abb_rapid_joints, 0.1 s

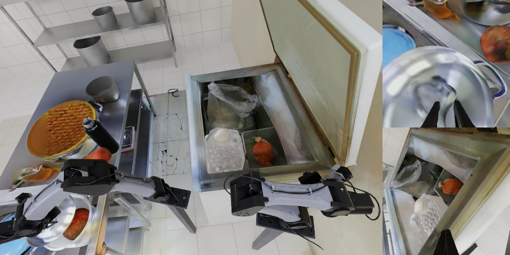R joints -79 39 29 -74 -53 -30, 153 -307 478, 80 10 -60, -40 -66 -64, 0. L joints 127 115 93 -45 40 58, -192 679 481, 33 61 -72, 88 -48 -1, 19. Camera -220 -49 1243, 55 25 -80, 24 -96 -14
T_ROB_R: MoveAbsJ [-79.2,38.8,29.0,-73.7,-52.9,-30.1], vmax, fine, tool0;
T_ROB_R: g_MoveTo 0.0;
T_ROB_L: MoveAbsJ [126.6,114.6,92.6,-45.1,39.6,57.5], vmax, fine, tool0;
T_ROB_L: g_MoveTo 19.0;

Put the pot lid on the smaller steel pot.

T_ROB_L: MoveAbsJ [129.3,114.4,91.2,-49.4,45.8,67.0], vmax, fine, tool0;
T_ROB_L: g_MoveTo 0.0;
